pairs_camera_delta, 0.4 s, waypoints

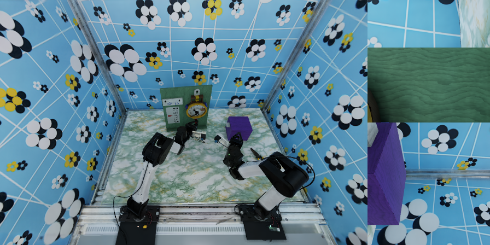R 316 78 866, 46 -68 56, -1 -64 -77, 28. L 87 5 1029, 58 -61 54, 1 67 74, 29. Camera 893, -2 -64 -77

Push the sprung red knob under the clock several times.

R: position x=+0 y=+0 z=+0 grip=+1 | L: position x=-2 y=+36 z=+34 rotation rx=-5.5 ry=-2.4 rz=+2.1 grip=-1
